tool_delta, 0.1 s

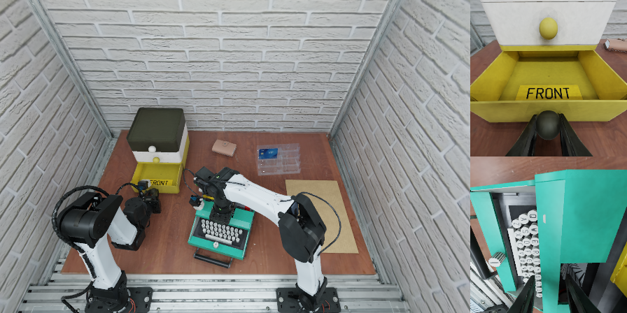R -33 803 364, -2 100 1, 26 -1 96, 36. L -330 867 502, 2 33 94, 100 0 -2, 29. Camera 905, 1 78 63, 100 -1 0

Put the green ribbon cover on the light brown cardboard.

R501499505500498500500 L500500500500500500488
